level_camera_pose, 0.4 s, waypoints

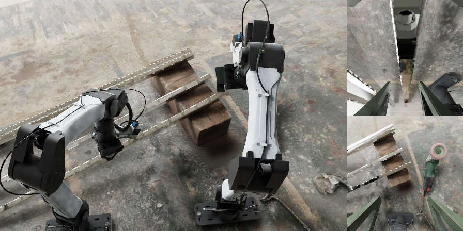R 180 646 576, -7 87 48, 99 1 12, 92. L -216 870 475, -12 99 -7, 48 0 -88, 57. Camera 963, 0 81 58, 100 0 0
R545662394493587548599501512092 L446718369488599493548500412057

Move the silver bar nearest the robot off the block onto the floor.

L446722368488599492548499412056
